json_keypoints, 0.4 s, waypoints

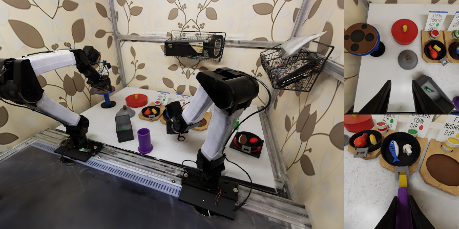R 248 -87 44, 71 32 -62, 41 -91 1, 22. L 257 322 200, 57 -1 -82, -1 -100 0, 44. Camera -390 -300 533, 80 29 -52, 34 -94 0
{"right": {"points": [162.6, -125.6, 118.7, 239.5, -68.3, 43.6, 256.8, -106.3, 44.0]}, "left": {"points": [188.5, 322.6, 298.3, 256.5, 289.9, 199.6, 256.9, 353.7, 199.4]}}

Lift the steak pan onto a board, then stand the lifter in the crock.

{"right": {"points": [165.5, -120.9, 120.8, 249.5, -72.8, 49.2, 257.6, -91.1, 49.2]}, "left": {"points": [188.5, 322.5, 298.3, 256.5, 289.5, 199.7, 257.0, 353.8, 199.5]}}
